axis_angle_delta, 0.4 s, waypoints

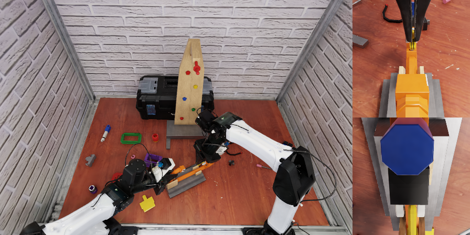R 252 -35 140, -17 35 -92, -89 -45 -1, 3. L 200 70 139, 42 -83 -38, -89 -45 0, 16. Camera -116 65 887, 63 -1 -78, 1 -100 1

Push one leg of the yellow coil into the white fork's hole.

right position: 0.0 0.0 -0.2; rotation: -0.96 -0.26 -0.02 0.8; gripper: 0.0
left position: 0.0 0.0 0.0; rotation: 0.34 0.75 0.57 0.1; gripper: 0.9
